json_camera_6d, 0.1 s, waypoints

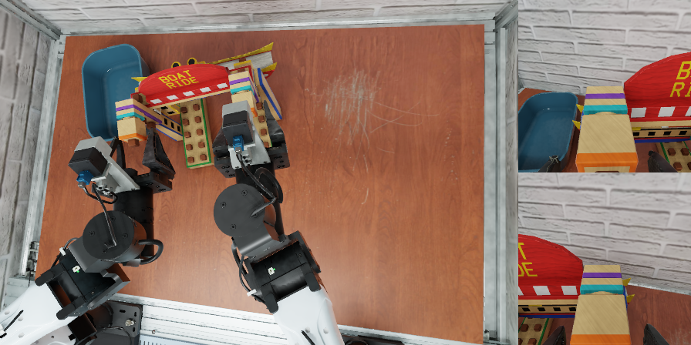R -18 -91 446, -13 -94 32, 98 -18 -12, 55. L -205 -54 479, -14 -94 32, 97 -19 -13, 59. Camera 696, -17 -10 -98
{"right": {"position": [-0.018, -0.091, 0.446], "rotation": [-0.171, -0.298, -0.939, 0.977, -0.175, -0.122], "gripper": 0.055}, "left": {"position": [-0.205, -0.054, 0.479], "rotation": [-0.185, -0.291, -0.938, 0.973, -0.186, -0.134], "gripper": 0.059}}

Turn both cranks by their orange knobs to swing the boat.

{"right": {"position": [-0.020, -0.097, 0.443], "rotation": [-0.173, -0.279, -0.945, 0.977, -0.173, -0.128], "gripper": 0.056}, "left": {"position": [-0.205, -0.060, 0.471], "rotation": [-0.188, -0.283, -0.940, 0.974, -0.176, -0.142], "gripper": 0.060}}
